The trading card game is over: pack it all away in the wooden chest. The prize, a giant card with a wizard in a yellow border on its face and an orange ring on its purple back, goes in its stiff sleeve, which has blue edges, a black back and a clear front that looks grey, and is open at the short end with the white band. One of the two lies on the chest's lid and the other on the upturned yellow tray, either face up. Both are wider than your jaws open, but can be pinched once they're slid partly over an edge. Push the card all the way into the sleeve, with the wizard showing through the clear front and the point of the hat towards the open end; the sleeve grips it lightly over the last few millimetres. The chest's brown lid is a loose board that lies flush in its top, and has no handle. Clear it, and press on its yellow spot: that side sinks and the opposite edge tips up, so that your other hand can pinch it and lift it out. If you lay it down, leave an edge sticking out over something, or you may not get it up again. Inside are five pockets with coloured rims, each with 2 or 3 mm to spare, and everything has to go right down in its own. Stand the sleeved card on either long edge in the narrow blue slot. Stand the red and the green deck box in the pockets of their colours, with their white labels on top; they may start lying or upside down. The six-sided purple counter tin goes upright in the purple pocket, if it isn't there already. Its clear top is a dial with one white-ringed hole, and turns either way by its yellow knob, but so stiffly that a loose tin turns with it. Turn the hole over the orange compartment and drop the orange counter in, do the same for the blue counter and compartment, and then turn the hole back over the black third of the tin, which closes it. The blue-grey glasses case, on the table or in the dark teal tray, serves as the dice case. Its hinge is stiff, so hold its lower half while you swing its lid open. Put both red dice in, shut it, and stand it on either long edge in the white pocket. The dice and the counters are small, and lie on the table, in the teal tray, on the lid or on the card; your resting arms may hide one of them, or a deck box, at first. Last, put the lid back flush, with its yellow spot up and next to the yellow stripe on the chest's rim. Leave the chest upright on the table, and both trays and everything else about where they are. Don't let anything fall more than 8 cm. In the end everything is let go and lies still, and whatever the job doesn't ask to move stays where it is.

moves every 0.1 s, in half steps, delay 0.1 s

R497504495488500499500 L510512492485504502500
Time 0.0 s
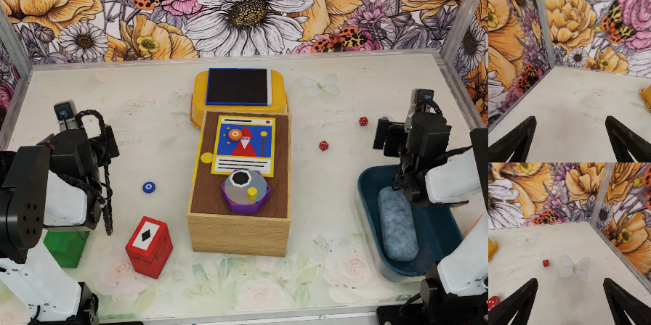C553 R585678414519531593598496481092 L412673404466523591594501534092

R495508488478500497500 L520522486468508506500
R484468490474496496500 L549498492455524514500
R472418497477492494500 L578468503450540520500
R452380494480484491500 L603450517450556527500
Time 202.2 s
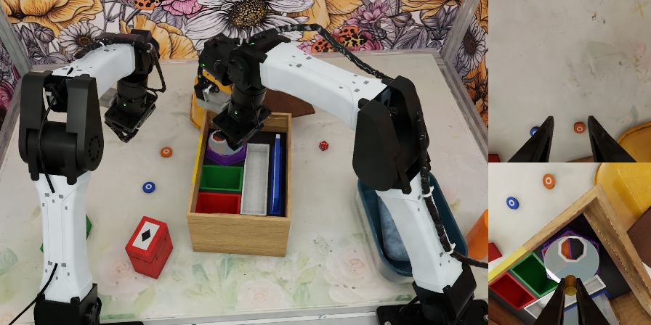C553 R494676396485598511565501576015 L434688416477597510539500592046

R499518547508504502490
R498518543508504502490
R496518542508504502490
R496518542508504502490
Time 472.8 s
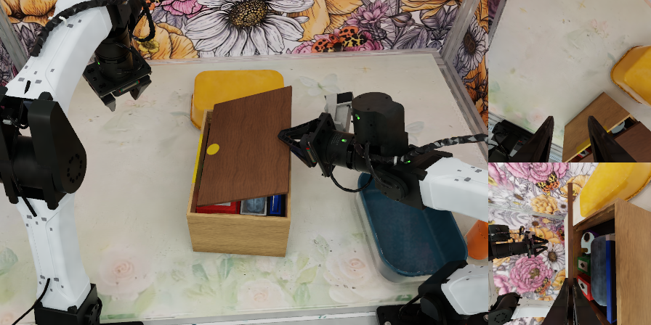C553 R514653381423534555540592499006 L440652402488598516578500562046

R498486491511496507495
R498484493511496507494
R498482493511496507495
R499482496511496507495
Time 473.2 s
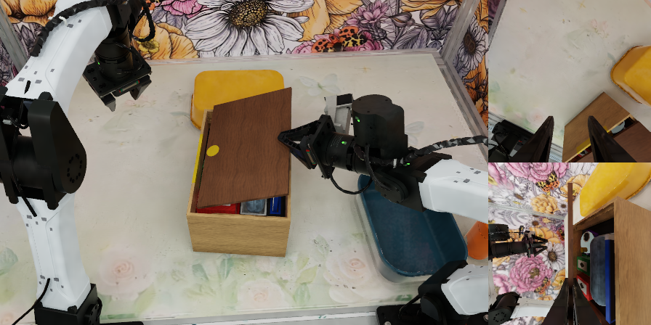C553 R513654381423534554540592499006 L440652402488598516578500562046

R499480496511496507494
R499480496511496507494
R500482494511496507494
R499482496509496506494
R499480496509498506494
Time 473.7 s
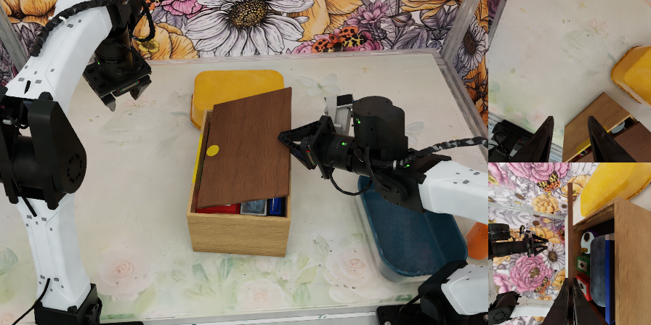C553 R514654381423533555539592500006 L440652402488598516578500562046

R499480498507498506494
R499488498
hold
R500504498
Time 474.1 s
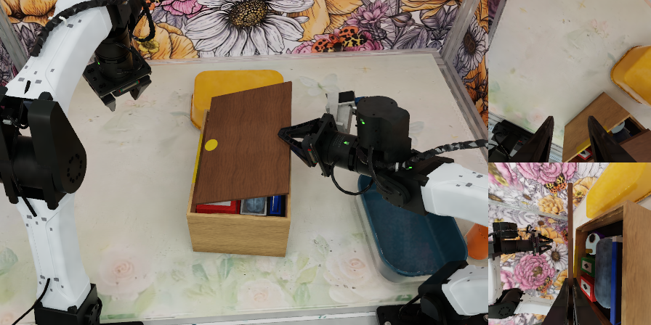C553 R513651381422528555537593504006 L440652402488598516578500562046

R500506498
R500504500
R502504500
R502504500
R500504500
R500504500
R500504500
R502504500
R502504500
R500504500
R500504498
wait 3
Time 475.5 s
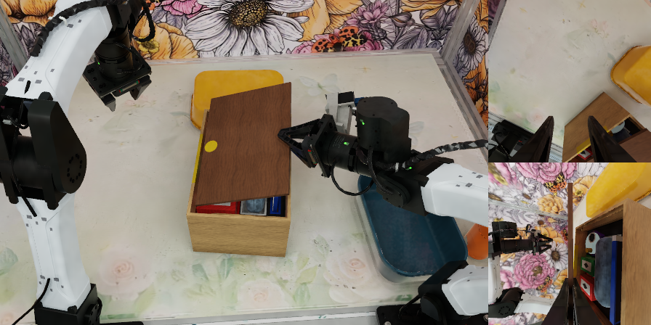C553 R513651380422529555537593504006 L440652402488598516578500562046

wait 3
R500500502
R499500504504500501495
R499508504
R498514501
R497516503
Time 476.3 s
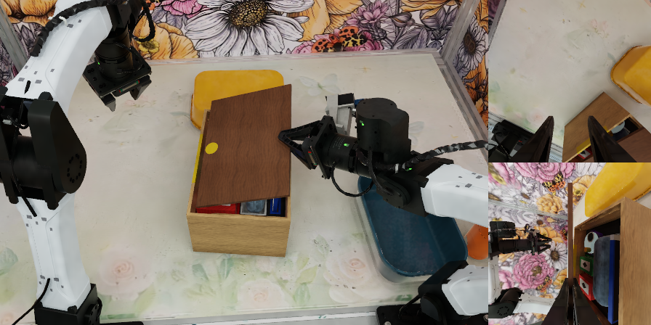C553 R514653380422530555537593503006 L440652402488598516578500562046

R497508505
R496508507
R494508507503500503495
R497512505
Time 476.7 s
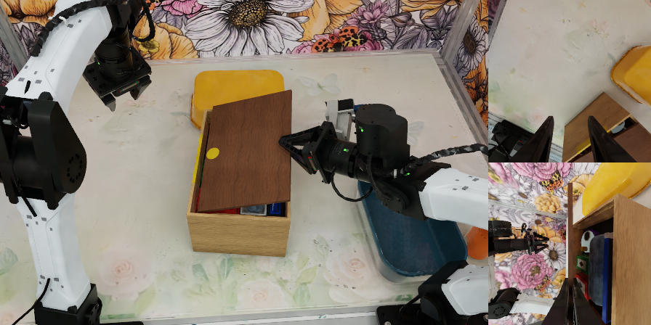C553 R514655380422530555537593503006 L440652402488598516578500562046

R497508505502500500494
R497502505
R495496505
R494496507
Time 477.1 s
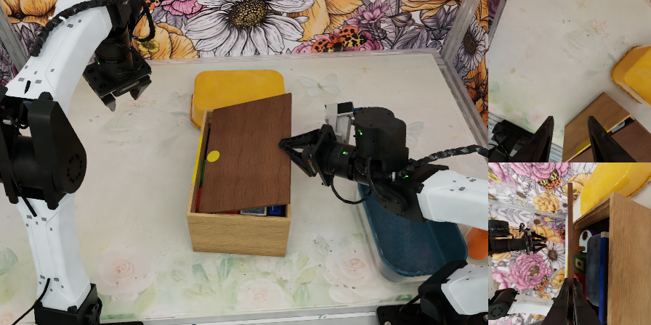C553 R514657380422531554538593502006 L440652402488598516578500562046

R496496507
R496496507
R497496505
R497496503
R497496503
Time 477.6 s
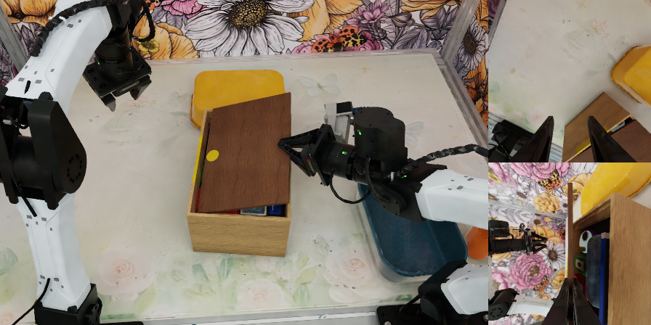C553 R514657380422530555538593503006 L440652402488598516578500562046

R500496502
R500496502
R500496502
hold
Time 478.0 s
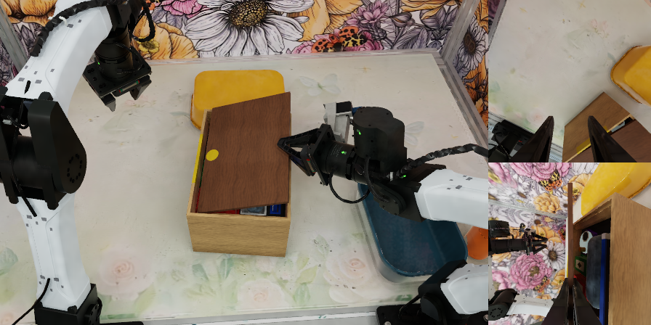C553 R513657380422529555537593504006 L440652402488598516578500562046

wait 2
R499498496
R500500494
R497500487
R495500478500496500495
R496500476
R499500479498498501495
R500508482494498500495
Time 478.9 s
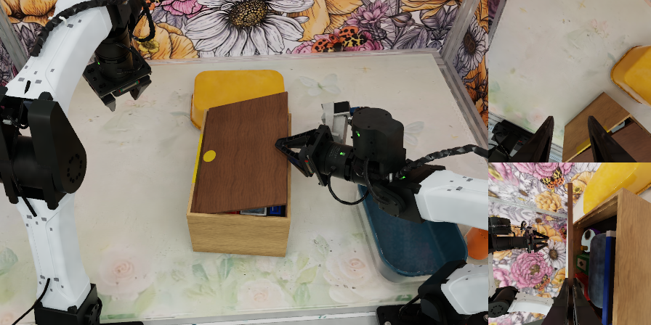C553 R512655379421528554537593505006 L440652402488598516578500562046

R500516484488496499495
R502522484484496500494
R499526485480496499494
R499530485477496501494
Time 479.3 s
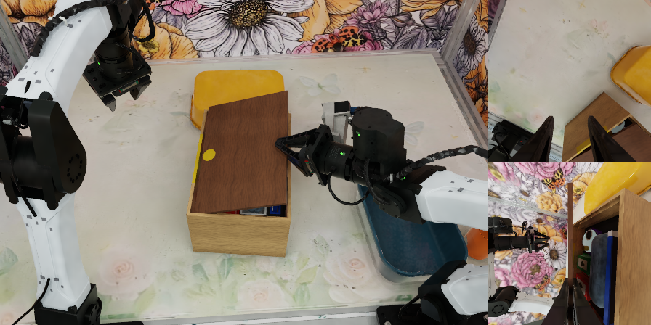C553 R512656379421528554537593505006 L440652402488598516578500562046

R499532485477494501494
R497530487480494499494
R496526484482492500494
R495520486485494501494
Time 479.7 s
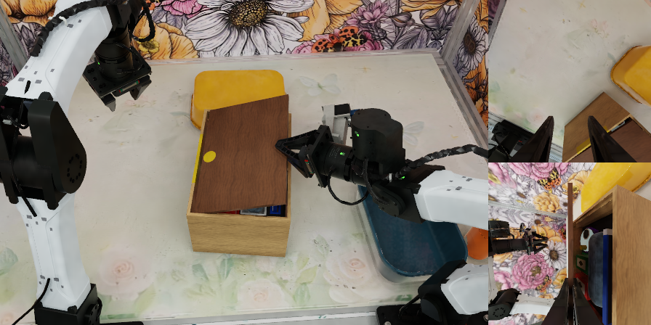C553 R512657379421530554536593500006 L440652402488598516578500562046

R497514489489494501494
R496512491492494506495
R497510495497496512495
R497510495500496516495
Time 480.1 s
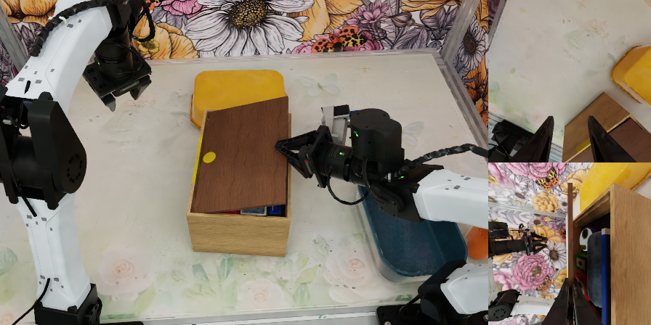C553 R512658380421529553534594499006 L440652402488598516578500562046

R499510496501496521495
R500510498502496523495
R502512499502496523494
R504512499501498519494
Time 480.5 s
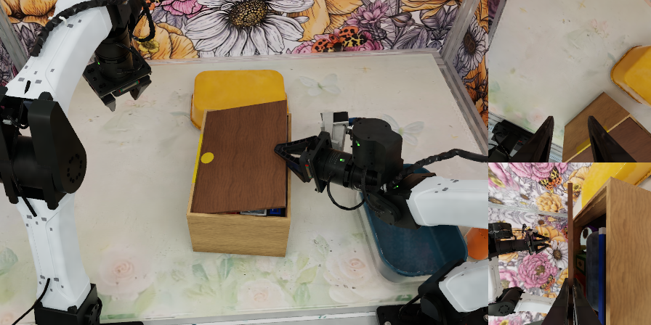C553 R512662380418523553527596500006 L440652402488598516578500562046

R504508499500498516494
R504504499499500512495
R504506499498500510495
R500510498497500505494
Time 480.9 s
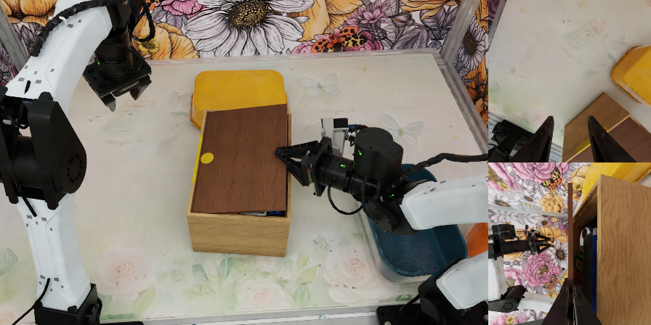C553 R512663380417519553522598500006 L440652402488598516578500562046

R499514498495500503495
R498514500
R494514499494500499494
R492514498492500498495
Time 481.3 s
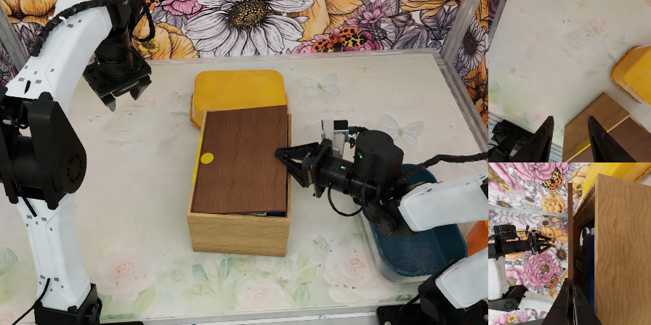C553 R512664380417517553521598501006 L440652402488598516578500562046

R492512498492500498494
R494514499492500498494
R494512499492500498494
R494512499492500498495
R494512499492500498494
R494512499492500498495
R494514499492500498494
R494512499492500498495
R492514498492500498514
R494514499492500498509
R494512499492500498506
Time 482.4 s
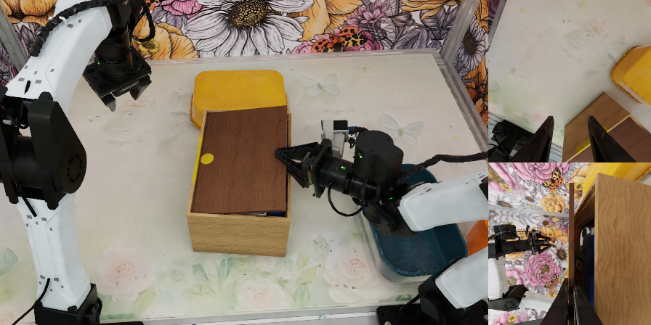C553 R512664380417517553521598501012 L440652402488598516578500562046

R496512499492502498500
R498512500495502497500
R500514500495500497500
R502514500495500497500
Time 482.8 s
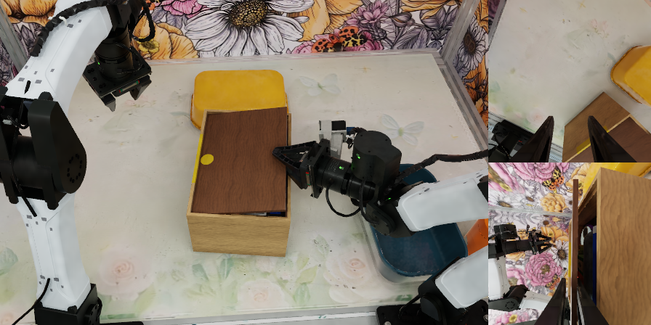C553 R511664380417517553520598500014 L440652402488598516578500562046

R502512500495500497500
R502510499
R502506499
R502504499
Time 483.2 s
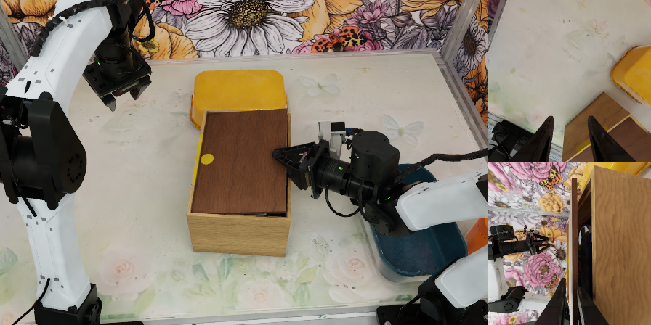C553 R511665380417519552521598498014 L440652402488598516578500562046

R502504499
R502504499
R500504498
R500504498
R500504498
R500504498
R500504498
R500504498
R500504498
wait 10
R502504500500500492512
R502504500499500485512
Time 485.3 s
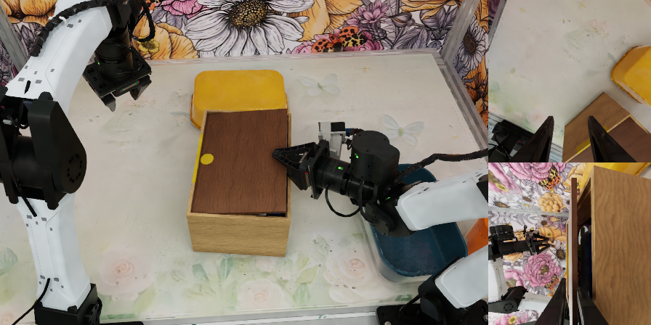C553 R511664380417519552521598498018 L440652402488598516578500562046

R502510500497500470507
R502518500495502455500
R501516502495502447500
R503514503497502444500
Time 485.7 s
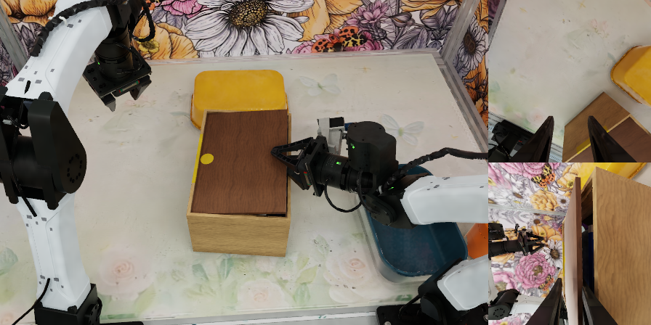C553 R511665380421534551537593495025 L440652402488598516578500562046

R501510504500502451500
R501506504502502459500
R505500503504502474500
R509492506505502487500
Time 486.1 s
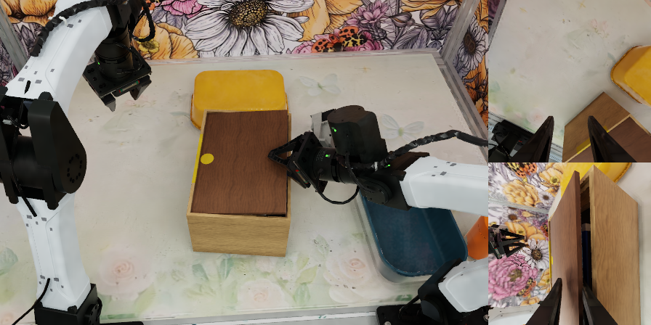C553 R511667379429550549554584493025 L440652402488598516578500562046

R519484505505502495500
R530480505505504497500
R538474503507502498500
R542470506506502500500
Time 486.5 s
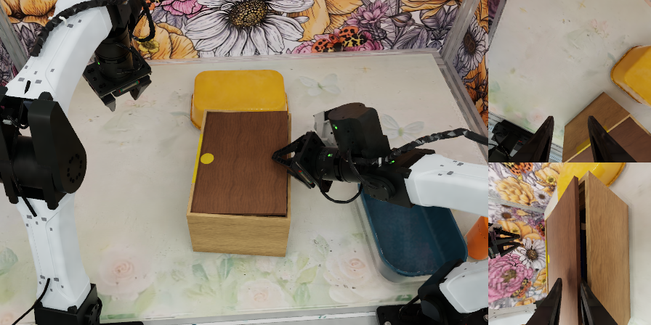C553 R515666379432554550559581493025 L440652402488598516578500562046

R540466504506500501500
R535468500505496503500
R527470499505494503500
R521472499505494503500
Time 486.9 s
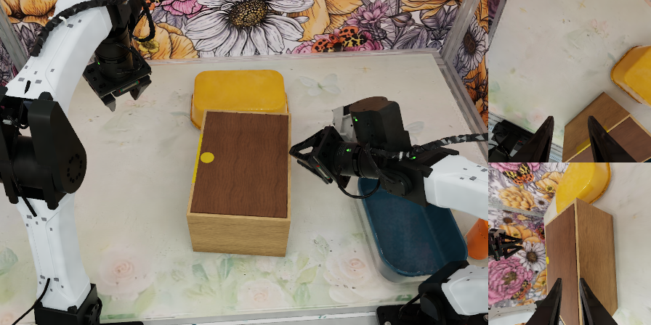C553 R522663379434554551559580492025 L440652402488598516578500562046

R513472499505494503500
R510470500507496504500
R507468504507496504500
R509464506509496504500
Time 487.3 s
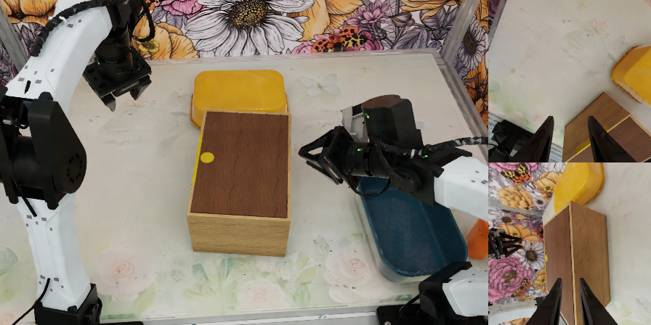C553 R525663378434556550560580491025 L440652402488598516578500562046

R508464508509496504500
R506462508511496507500
R498464508511496507500
R496466509511496507500
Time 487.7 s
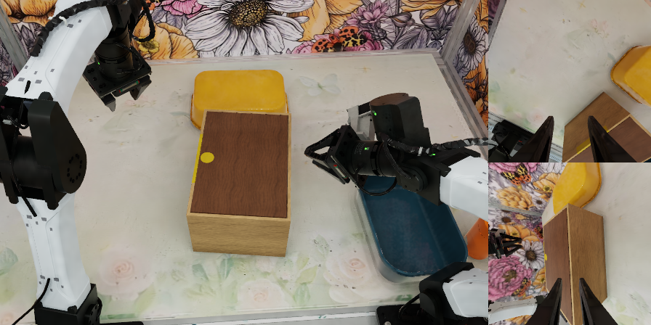C553 R528662378434556550560579491025 L440652402488598516578500562046

R492468508511498507500
R493468511511498507500
R493468511511498507500
R493470511511498505500
